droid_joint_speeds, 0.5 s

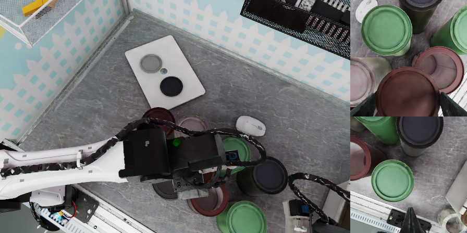R joints 23 60 73 -83 1 0, 182 -227 225, 31 12 -94, 39 -92 1, 0. L joints -53 95 92 -61 1 2, 240 -11 197, 24 -34 -91, -81 -58 1, 87. Camera 135 5 762, 33 17 -93, 48 -88 2

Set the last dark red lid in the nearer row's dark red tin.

[0.00, 0.00, 0.00, 0.00, 0.00, 0.00, 1.00, -0.22, 0.10, 0.00, 0.09, -0.02, -0.01, 0.16]
